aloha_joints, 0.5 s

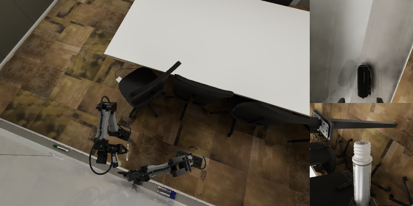R joints 16 59 49 -75 -45 -3, 112 -153 180, -15 70 -70, 30 -64 -71, 13. L joints -57 110 69 -26 -18 27, 281 -19 50, 47 -15 -87, -88 -21 -43, 32. Camera 92 55 1305, -33 -12 -94, -34 94 0
[-0.987, 1.921, 1.211, -0.447, -0.313, 0.472, 0.35, 0.285, 1.035, 0.848, -1.310, -0.793, -0.051, 0.14]

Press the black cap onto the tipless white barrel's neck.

[-0.962, 1.951, 1.134, -0.277, -0.270, 0.499, 0.34, 0.285, 1.035, 0.848, -1.310, -0.793, -0.051, 0.00]
